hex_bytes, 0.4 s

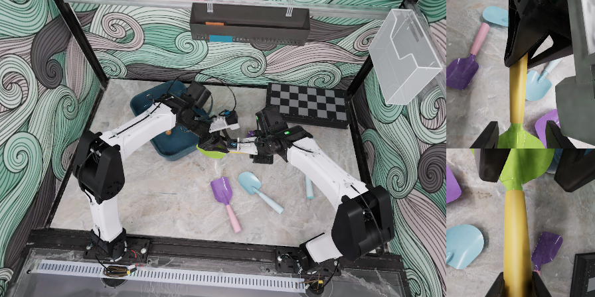R 103 737 420, -29 88 37, 4 -38 92, 24. L 15 711 427, 72 68 -15, -7 -14 -99, 45. Camera 893, 1 87 50, 100 -1 0

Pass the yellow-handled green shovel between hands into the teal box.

800800800800800800FFF7847DD9218077F880E816
